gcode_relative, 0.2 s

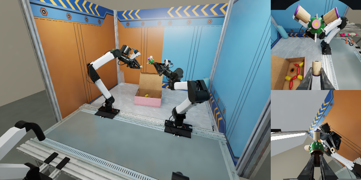R 126 -76 440, -2 85 53, 53 46 -72, 14. L 119 54 406, -2 -91 -40, -100 1 3, 18. Camera -828 -270 634, 86 33 -39, 36 -93 0

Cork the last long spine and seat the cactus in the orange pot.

T1 G91 G1 X0.0 Y0.0 Z0.0 A0.0 B0.1 C0.2 S0.0
T2 G91 G1 X-0.3 Y-0.1 Z0.0 A-0.2 B-0.2 C-0.1 S0.0
